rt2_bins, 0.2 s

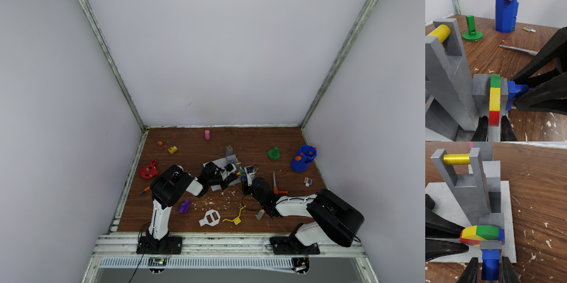R 303 -107 68, 81 31 -49, 32 -94 -6, 26. L 322 -57 58, 31 -89 -33, -94 -33 1, 15. Camera -130 49 910, 64 2 -77, 0 -100 -2

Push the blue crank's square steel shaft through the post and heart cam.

0 124 127 127 128 130 128 173 128 128 128 128 128 128 217
